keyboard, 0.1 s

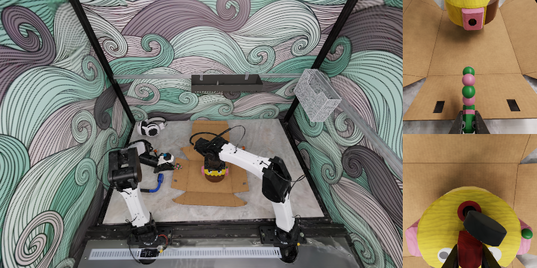R 65 780 424, 6 98 21, 100 -6 -5, 22. L -170 819 448, 82 57 -3, -6 3 -100, 12. Camera 890, -1 76 65, 100 1 0

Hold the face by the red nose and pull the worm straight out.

R> x22 L> x12
